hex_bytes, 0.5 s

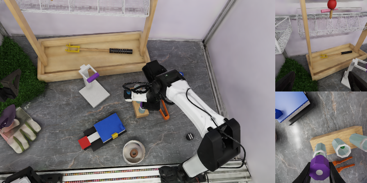R 117 744 296, -22 98 2, 3 -1 100, 31. L -359 519 299, 19 17 97, 98 1 -19, 90. Camera 865, 10 90 43, 99 -11 0

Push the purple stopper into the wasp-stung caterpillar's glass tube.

7F1809880800800800C82800800800800800800005
